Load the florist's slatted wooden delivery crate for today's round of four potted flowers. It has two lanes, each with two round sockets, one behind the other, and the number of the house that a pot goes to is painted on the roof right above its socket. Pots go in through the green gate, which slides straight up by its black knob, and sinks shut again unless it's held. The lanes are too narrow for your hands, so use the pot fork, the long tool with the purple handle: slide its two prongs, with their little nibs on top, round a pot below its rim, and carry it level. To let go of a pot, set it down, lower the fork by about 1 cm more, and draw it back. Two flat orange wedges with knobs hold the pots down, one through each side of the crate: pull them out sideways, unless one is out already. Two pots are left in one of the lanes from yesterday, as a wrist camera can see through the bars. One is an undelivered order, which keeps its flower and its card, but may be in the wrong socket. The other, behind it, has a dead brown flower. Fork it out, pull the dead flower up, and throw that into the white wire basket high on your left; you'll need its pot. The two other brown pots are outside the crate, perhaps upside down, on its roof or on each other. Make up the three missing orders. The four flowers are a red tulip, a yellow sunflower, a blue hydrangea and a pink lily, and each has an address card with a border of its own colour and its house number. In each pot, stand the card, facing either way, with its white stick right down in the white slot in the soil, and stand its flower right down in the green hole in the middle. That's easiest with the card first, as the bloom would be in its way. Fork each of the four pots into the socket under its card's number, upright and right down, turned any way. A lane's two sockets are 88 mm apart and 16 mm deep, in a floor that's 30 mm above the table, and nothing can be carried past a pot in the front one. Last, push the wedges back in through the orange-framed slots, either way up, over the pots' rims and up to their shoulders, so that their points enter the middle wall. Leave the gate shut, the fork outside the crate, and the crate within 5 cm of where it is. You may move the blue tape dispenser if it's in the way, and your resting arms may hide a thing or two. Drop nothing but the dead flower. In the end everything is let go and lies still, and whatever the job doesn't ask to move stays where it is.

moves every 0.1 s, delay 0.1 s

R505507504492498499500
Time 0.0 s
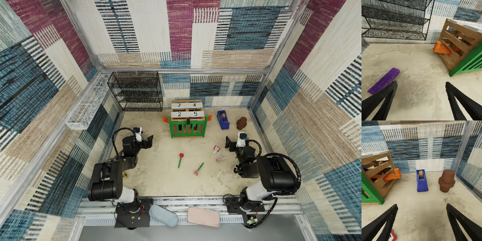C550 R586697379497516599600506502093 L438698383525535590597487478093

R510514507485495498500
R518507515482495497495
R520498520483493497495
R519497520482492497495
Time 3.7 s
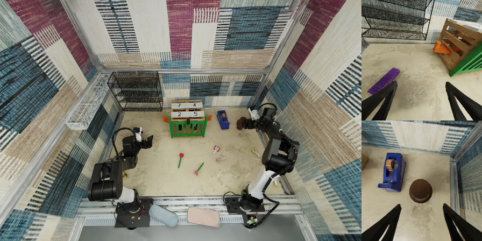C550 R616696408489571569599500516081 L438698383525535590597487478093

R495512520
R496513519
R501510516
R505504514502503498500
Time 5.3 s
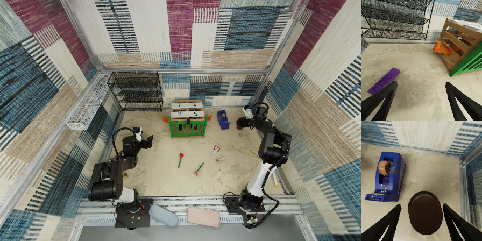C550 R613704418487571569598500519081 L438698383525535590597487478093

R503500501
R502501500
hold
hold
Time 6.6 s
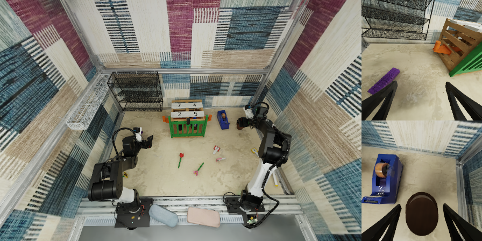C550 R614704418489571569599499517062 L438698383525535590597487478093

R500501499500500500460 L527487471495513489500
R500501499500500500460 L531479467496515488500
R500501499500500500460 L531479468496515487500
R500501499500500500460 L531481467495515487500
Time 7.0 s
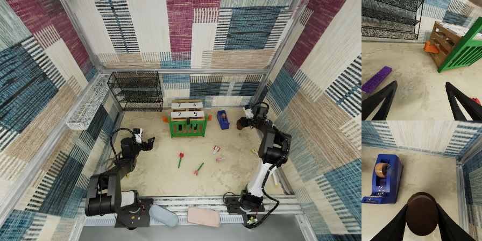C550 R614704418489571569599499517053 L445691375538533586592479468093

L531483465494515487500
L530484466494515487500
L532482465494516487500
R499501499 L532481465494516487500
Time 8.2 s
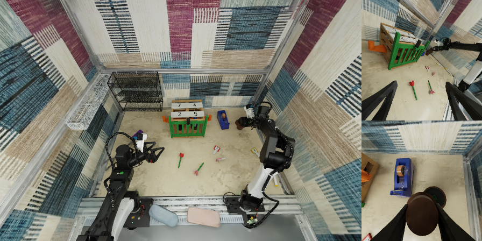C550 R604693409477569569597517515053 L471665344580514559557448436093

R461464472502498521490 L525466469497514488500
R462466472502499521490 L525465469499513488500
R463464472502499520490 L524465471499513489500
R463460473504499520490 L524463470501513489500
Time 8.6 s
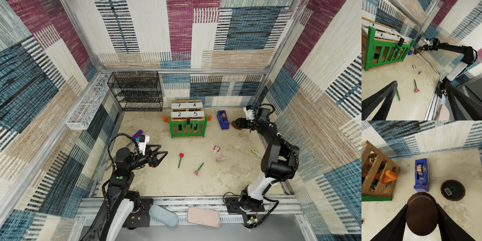C550 R594688400465565568592535514053 L479658334588507546541440431093

R463458473505499520490 L523460471502512489500
R464461474505499520490 L521460471503511489500
R464461475505499520490 L517463475504509490500
R465460476506499520490 L513467479503507491500
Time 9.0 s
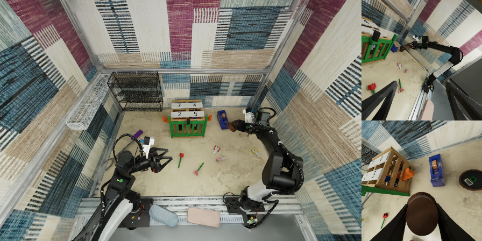C550 R583681391455557569585552513053 L487651324595500532524436427093

R467461476506499519490 L511471482503506492500
R466460476506499519490 L506475488504503493500
R466460475506499519490 L502478494505500495500
R467461476506499519490 L498481498505499496500
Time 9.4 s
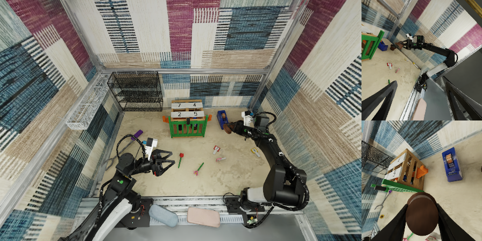C550 R573675383446548569574566513053 L490648320596496526517434427093

R468462475506500519490 L498483498504499497500
R468462475506501520490 L498483498504499497500
R470463477506501519490 L498483497505499497500
R470462477507501519490 L498486498504499497500
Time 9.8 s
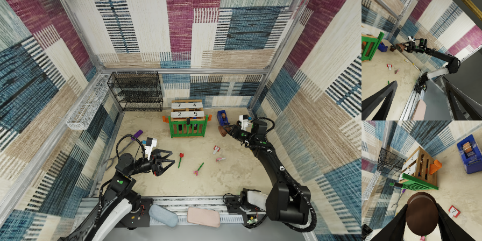C550 R563669373439537570561578513053 L489646320596495527517435426093

R471462477507502519490 L499491498503500498500
R475465479506503518490 L500496499
R476464478507504519490
R476463479507505520490
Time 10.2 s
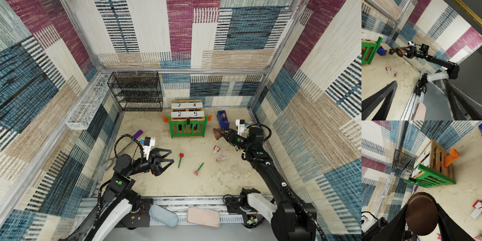C550 R552664365433525570547587514053 L489644320596492527516437424093

R478465480507505519490
R479463480508506519490
R480461480508507520490
R481463481508507519490
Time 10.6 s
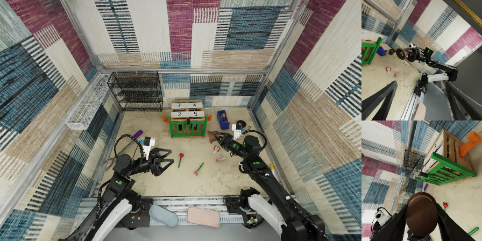C550 R541660356429513570532594515053 L489644320596492527516437424093

R483462481508507521490
R484462482508508522490
R488464484507508520490
R488461483507508522490
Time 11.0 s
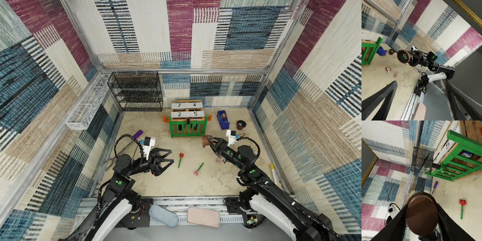C550 R531656347427501569517597517053 L489644320596492527516437424093

R489459482507508524490
R493463485507508521490
R492464484506507522490
R491464483505507524490
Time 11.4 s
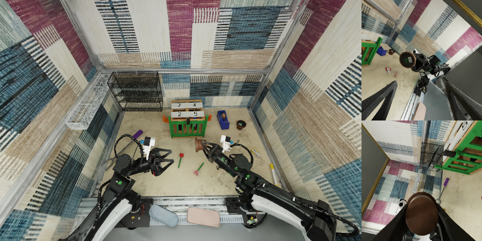C550 R523651340428488569503598520053 L489644320596492527516437424093

R496468487504507521490
R496469487504506520490
R499471491503507519490
R497471488503505519490
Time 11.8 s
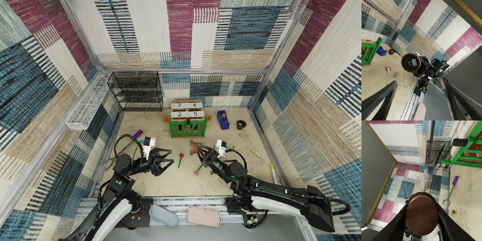C550 R517649334432478570490597521053 L489644320596492527516437424093

R500476491503504515490
R504478495503505513490
R503481496502504511490
R499485493502502508490
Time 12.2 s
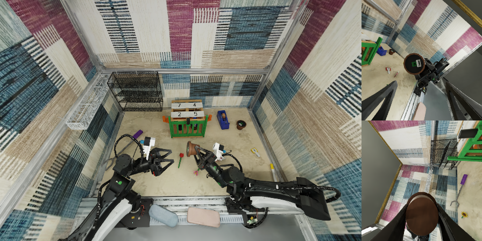C550 R513647331434472570481596521053 L489644320596492527516437424093

R499487494502502506490
R500487496502502506490
R499488496502502505490
R498488496502501505490
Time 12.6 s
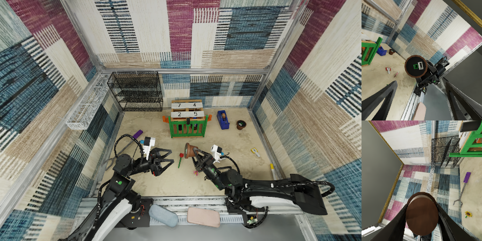C550 R511648329435471570479596520053 L489644320596492527516437424093

R498488495503501505490
R500486497503501505490
R502486499503501504490
R504485500503502504490
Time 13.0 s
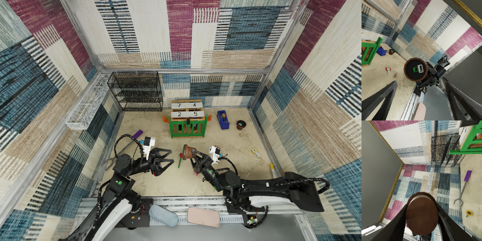C550 R510648328434470569478595520053 L489644320596492527516437424093

R504486500502502503490
R504486500502502503490
R503487499502501503490
R503487499502501503490
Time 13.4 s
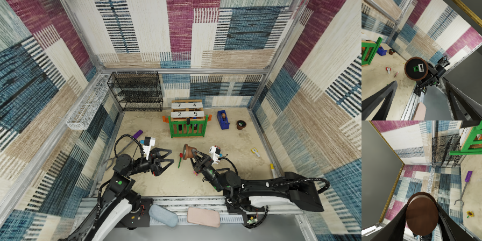C550 R510648328435470570478595521053 L489644320596492527516437424093

R502487499502500503490
R502488500502500503490
R501491500
R500497500
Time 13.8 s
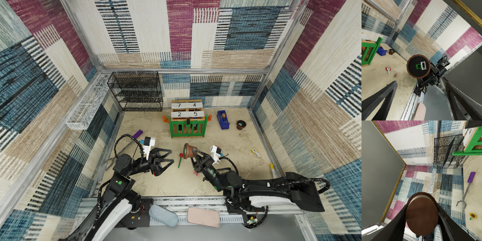C550 R511645328436467570476594522053 L489644320596492527516437424093

hold
hold
hold
hold
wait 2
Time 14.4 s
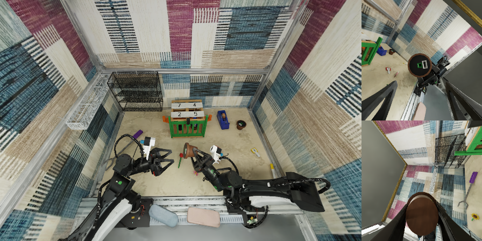C550 R511644327436466569475594523053 L489644320596492527516437424093

hold
R498505500495499499490 L511498507504500500500
R497508500490497498490 L521495514508501499500
R497508501490498498490 L519494514509500499500
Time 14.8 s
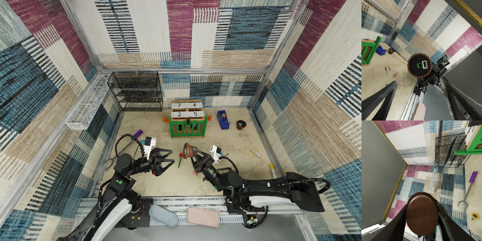C550 R510645327435468569475595521053 L493645320597494523514436424093

R500504501491498499490 L517489514510498498500
R500504501492499499490 L514483509511497496500
R501503501492499499490 L516480507511498496500
R501501501493500500490 L513481507509497496500
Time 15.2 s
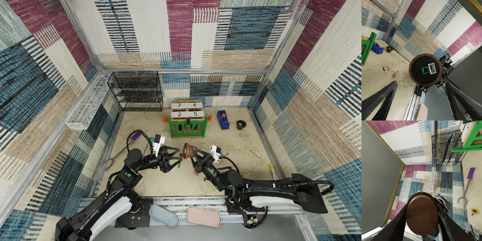C550 R510644327434472569474596514053 L499646323598494521513439422093

R501502502495500500490 L511487509507497497500
R500505502496501499490 L508489506506497498500
R500505502497501499490 L507489505505498498500
R500504501497500499490 L507489504505498498500
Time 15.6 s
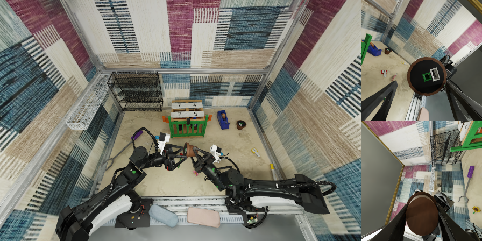C550 R511643327434473570474596512053 L504646325598495521513439422093

R500504501 L507490504504498498500
R500502501 L506490503504498498500
L505490503505498497500
L502489503505498497500
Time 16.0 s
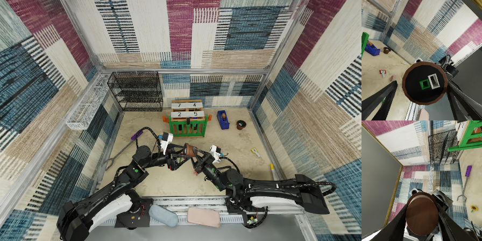C550 R510645327433475570474596510053 L507646325598495520513438422093

L500490503505498497500
L498489502505498497500
L498489502505498498500
L498490502504498498500
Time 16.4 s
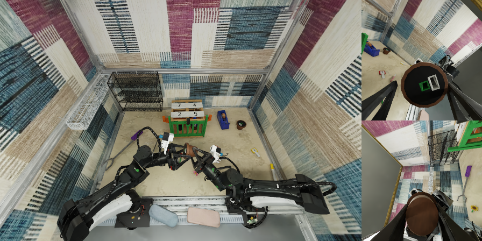C550 R510644328434475571474596509053 L507646325598495520513439422093

L498490502504498498500
L499493502504498498500
L499495501503499499500
L499496500
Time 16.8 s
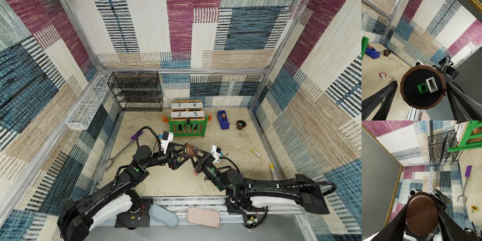C550 R510644328434475571474596509053 L507644326597493522513441420093

L499498500
hold
hold
hold
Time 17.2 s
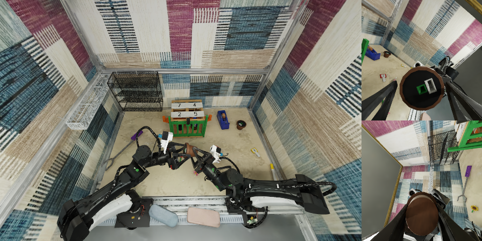C550 R510644328434475571474596509053 L507644326597492522513442420093

L498498500
L496496501500500500500
L497496501
L498499501
L500503499
L500505499
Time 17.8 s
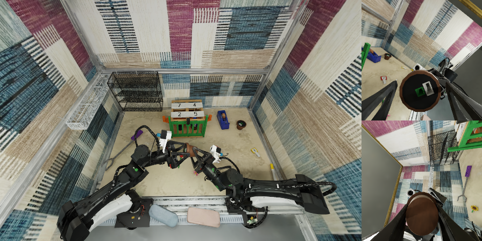C550 R510644328434475571474596509053 L506641326597490523513443419093

L500505499498501501460
L500505499498501501460
L500505499498501501460
L500505499498501501460
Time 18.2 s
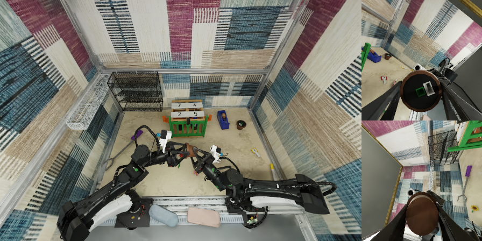C550 R510644328434475571474596509053 L506641327597491523514443419072

L500505499498501501460
L500505499498501501460
L500505499
L500505499
L500505499
L500504499
L500504499
L501504499
L501504499
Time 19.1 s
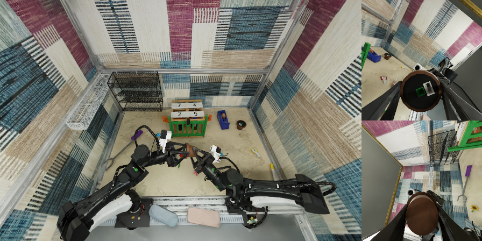C550 R510644327433475570474596509053 L506641326597491523513443419072

L501504499
L501504500
L501504500
L501504500
L501504500
L501504500
R501500500500500500526 L501504500
R501500500500500500526 L501504500
R501500500500500500523 L501503500
L500493502502498498490
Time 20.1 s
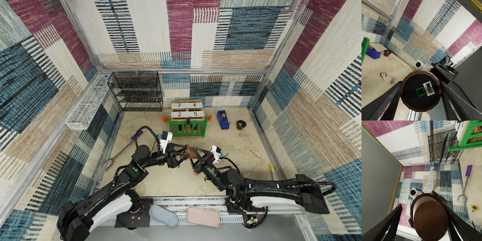C550 R510644327433475570474596509077 L506644326598494521513440421072

L499492503503498498490
L499492503503498498490
L499493503503498498490
R507504494500501499500 L499493502502498498490
R512506490500502499500 L499493502502498498490
R516509489500503498500 L499494502
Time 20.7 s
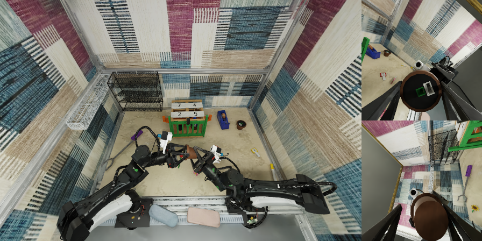C550 R512644326434475570474596510078 L506643326598492521512441420072

R513510494500503498500 L499496503
R510511495500503498500 L499497503
R508512495500502498500 L499498502
R507512493 L500498501
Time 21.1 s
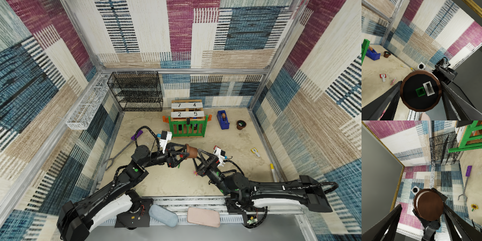C550 R515644323435473571473596511078 L506643326597492522513441421072

R506512494
R505513494499500497500 L500498499
R504514494499500496500 L500498499
R504516494499500496500 L500497498
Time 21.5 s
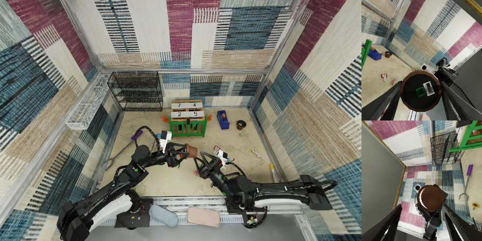C550 R518643320435471570469595511078 L506643327597492524515441421072

R500518496499500494500 L500497498
R497520499499501493500 L500497498
R496518500500501493500 L500497498
R496518500500500493500 L500497499
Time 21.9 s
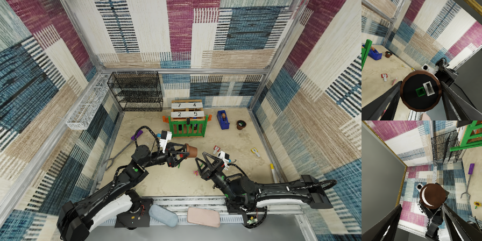C550 R519643320435471571469594510078 L506643327597493524515441421072

R495518500500500493500 L500497498
R495518500500500493500 L500498499
R496516500500500494500
R497511500500500495500
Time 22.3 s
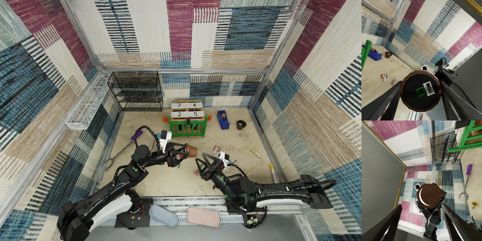C550 R519645320435472571471595510078 L506643327597492523514441421072

R498507500500500497500
R498504500
R499502500
hold
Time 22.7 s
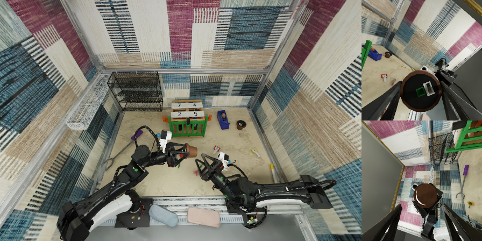C550 R519647320434474571473596510078 L506643327597492523514441421072

hold
hold
hold
hold
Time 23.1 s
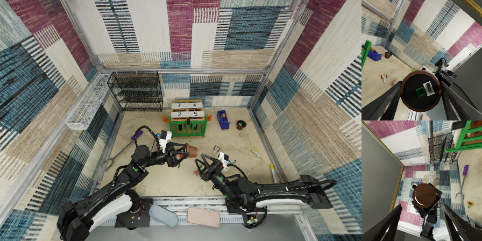C550 R518647320434474571474596510078 L506643327597492523514441420072

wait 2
R499506501502499492500 L496509506495495503490
R498512503505498484500 L492516511491489505490
R501513506508497478500 L486523515486484506490
R506508508509497477500 L482528518483480507490
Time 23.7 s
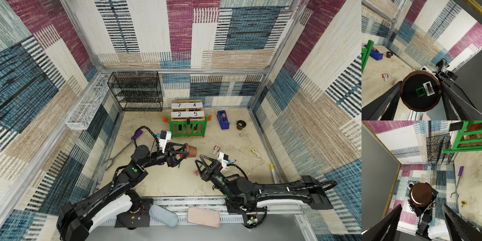C550 R519650321431480570485598513078 L504643328596494529519440423072

R507505508510496476500 L480534519481478508490
R506502507511495475500 L479540519479477509490
R506502506511495475500 L478544520477476509490
R506503505511494474500 L477546520477476509490
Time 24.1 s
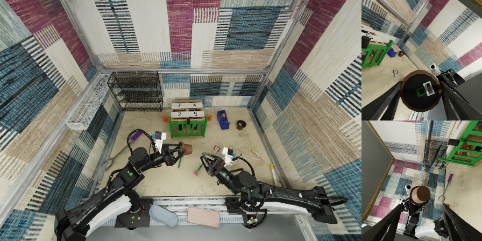C550 R524651325429489569506597523078 L499647332588503547536431436072

R506504504511494474500 L477546519477475510490
R508501505511494475500 L476546518477475510490
R509500504511494476500 L475543517478475509490
R510498504511495476500 L473538518479475508490
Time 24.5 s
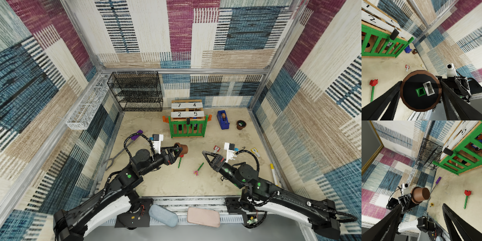C550 R527654329426502568531590531078 L494658337576520562553425459072

R511497503512495477500 L473533517480475507490
R512496503512495477500 L473530516481475507490
R513496504512495477500 L474530514482475507490
R513495504513495477500 L473534514481475508490
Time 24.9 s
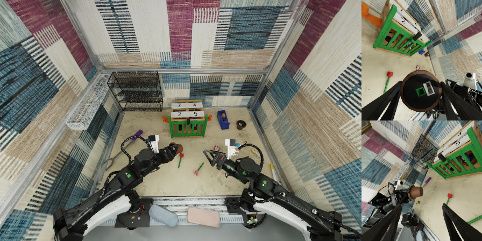C550 R531656332427515567552576539078 L487664341560533572562423483072

R512496504513496477500 L472535514481475509490
R512497504512496476500 L470533514481475508490
R513497505512496476500 L469531513482475508490
R514495506513497477500 L469531512482475508490
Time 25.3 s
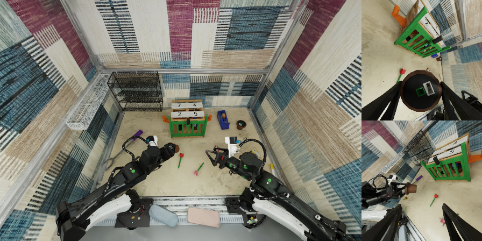C550 R536657334431526568568556547078 L483673346542551575569428510072

R515495506513497477500 L468531510482474508490
R514495506513497477500 L468530510482474508490
R515493507513498477500 L468530509482474509490
R516493507513498477500 L467531508482474510490
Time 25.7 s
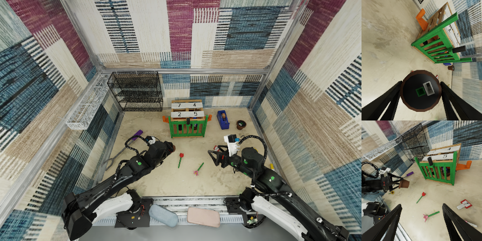C550 R540659336437536569578533553078 L477681351523565572568436536072

R516492507513498478500 L467530506482475510490
R517491508513499478500 L465530505482475510490
R515490507512500482500 L465530504482475511490
R513489507511501486500 L465529503482475511490
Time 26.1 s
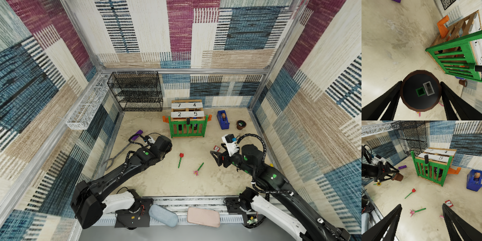C550 R544660337444543570581510558078 L471688355504577563561448559072

R510488505508502492500 L466529501482476511490
R507487505506502496500 L465528500481476512490
R504485504505502500500 L465527499481476512490
R503484504504502501500 L465527498481476513490
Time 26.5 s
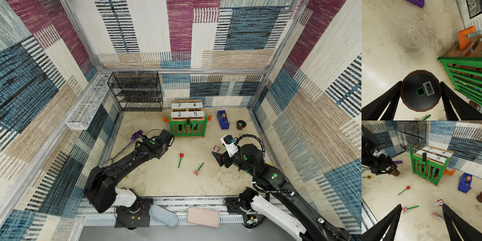C550 R545661338447546572580500559078 L465695360488586549549462578072

R503484504504502502500 L464527495480476513490
R503484504504503503500 L464526493479476514490
R502486503503502503500 L464525493479476514490
R501491502502502502500 L465524493480478513490
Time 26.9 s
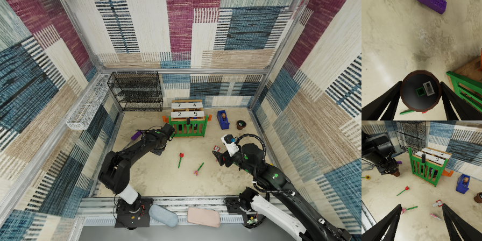C550 R546659338448544573581499558078 L460703365474591532532477592072

R500493502 L470517487483484512490
R500496501 L474514486485487511490
R499498501 L478512486487489510490
R498498500 L480513489487490509490
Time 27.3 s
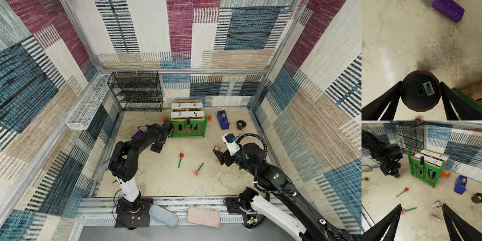C550 R547658339449543574582498557078 L455707368467592520520486597072

R498498500 L480513488487491509490
L481512484488493509490
L484511480489495508490
L485512478489496508490
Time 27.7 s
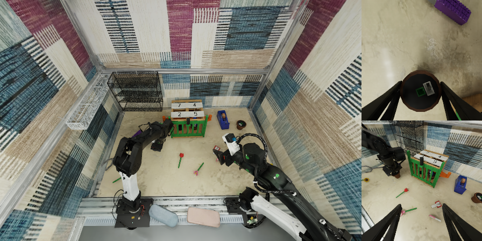C550 R547657339449543575582499557078 L454710370465592515515489598072

L485513478489497508490
L485516478488497508490
L485514478489497508490
L485512478490497508490
